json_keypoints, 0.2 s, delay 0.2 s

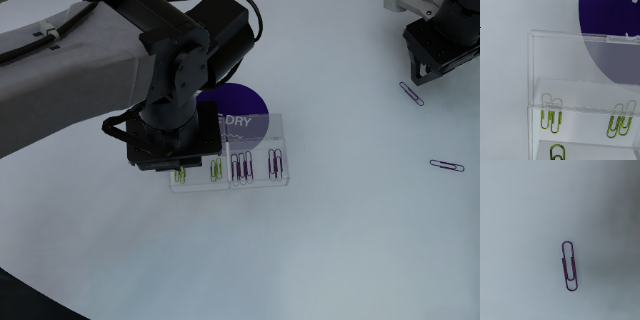R 365 -253 69, -4 0 -100, 46 -89 -2, 23. L 252 84 57, -3 4 -100, 10 -99 -4, 7. Camera 55 18 567, 36 -2 -93, -4 -100 0
{"right": {"points": [369.6, -253.5, 188.4, 355.1, -234.1, 68.9, 375.1, -272.7, 68.1]}, "left": {"points": [256.1, 79.5, 177.1, 253.5, 70.7, 56.7, 250.9, 97.3, 57.8]}}

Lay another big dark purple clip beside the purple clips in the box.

{"right": {"points": [370.1, -255.6, 183.4, 356.6, -237.7, 63.5, 380.5, -273.9, 63.3]}, "left": {"points": [252.0, 77.8, 179.1, 252.3, 68.7, 58.9, 251.4, 91.0, 59.3]}}
